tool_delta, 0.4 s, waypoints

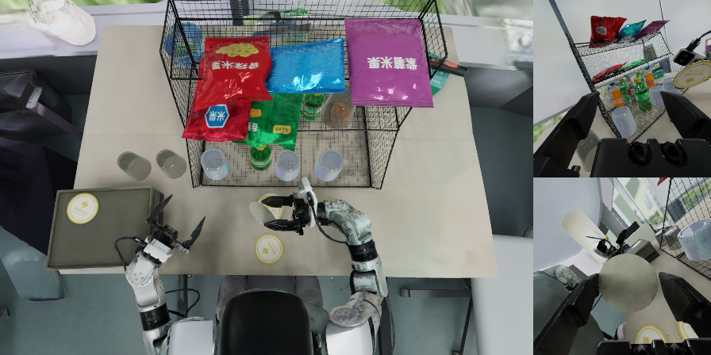R -4 693 102, -99 -11 -2, -9 68 73, 78. L -184 658 104, 59 -23 77, 79 33 -51, 81. Camera 843, -1 96 26, 100 1 0

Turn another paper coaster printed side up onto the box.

R514480502522516519487 L515550530483525510501
